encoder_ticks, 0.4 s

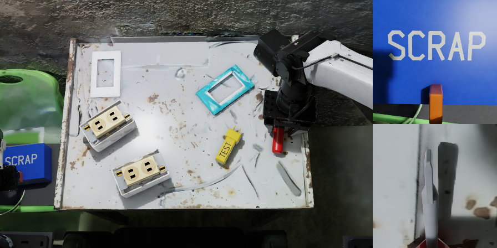R joints 35 121 84 -64 -9 42, 264 -182 669, -25 3 -97, -15 -99 1, 44. L joints 39 161 38 48 9 30, 208 532 393, 29 3 -96, 12 -99 0, 33. Camera -1 -8 1504, 31 4 -95, 1 -100 -3
2448,3422,3004,1318,1941,2530,44,2486,3884,2478,2590,2150,2392,33

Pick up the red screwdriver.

2454,3421,2991,1330,1931,2531,44,2486,3884,2478,2590,2150,2392,34
